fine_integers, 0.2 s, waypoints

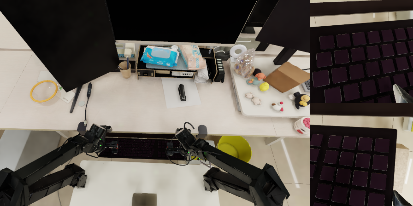R 154 -163 79, 21 24 -95, 4 -97 -24, 89. L 160 197 81, 20 -24 -95, -5 -97 24, 89. Camera -89 -45 980, 50 1 -86, 2 -100 0
15379,-16325,7885,-28838,-190,-3066,8940,15952,19690,8129,28836,-399,3026,8940

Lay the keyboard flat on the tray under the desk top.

18194,-12383,8851,-27247,-941,-4842,8934,18808,15794,9054,27217,-1318,4920,8936
